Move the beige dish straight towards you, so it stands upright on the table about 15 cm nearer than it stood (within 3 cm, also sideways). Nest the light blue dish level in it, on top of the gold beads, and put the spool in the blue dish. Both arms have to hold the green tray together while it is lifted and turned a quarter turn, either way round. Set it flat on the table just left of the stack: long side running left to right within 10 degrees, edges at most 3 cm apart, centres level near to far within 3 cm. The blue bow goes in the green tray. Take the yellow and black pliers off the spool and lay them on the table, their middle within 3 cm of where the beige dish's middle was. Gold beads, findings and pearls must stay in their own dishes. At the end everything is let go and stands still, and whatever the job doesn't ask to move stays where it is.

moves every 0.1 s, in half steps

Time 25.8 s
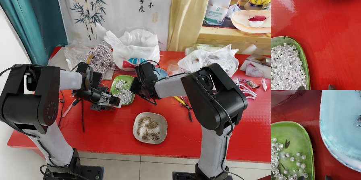C553 R500667378471574561588546486024 L477668353564576510471536412028

R495524489 L498516514
R498526490 L498516514
R500530487 L497516512
R502532486 L496518511
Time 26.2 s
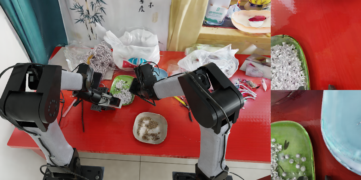C553 R499669379471573562588546486024 L477669354564576511471537412028

R500500500500500500500 L500500500500500500500
R500500500 L500500500
hold
hold
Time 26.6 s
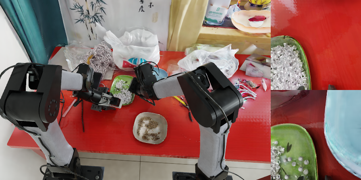C553 R498669380470572563587547487024 L478669354565575511471538412028

R504506494
R504506494
R504506494
R504506494497500499476 L498500501501500502471
R504506494497500499476 L498500501501500502471
